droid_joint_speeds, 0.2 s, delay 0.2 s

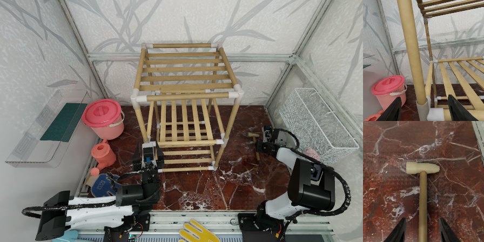R joints -16 90 45 -6 -7 -9, 375 -394 67, 64 -6 -77, -9 -100 0, 43. L joints -76 55 27 86 -81 63, 201 184 360, 98 16 14, 18 -98 -10, 59. Camera -120 64 893, 63 -1 -78, 0 -100 1

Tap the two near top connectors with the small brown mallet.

[0.00, 0.00, 0.00, 0.00, 0.00, 0.00, 0.55, -0.01, -0.04, 0.00, -0.10, 0.01, -0.05, 0.38]
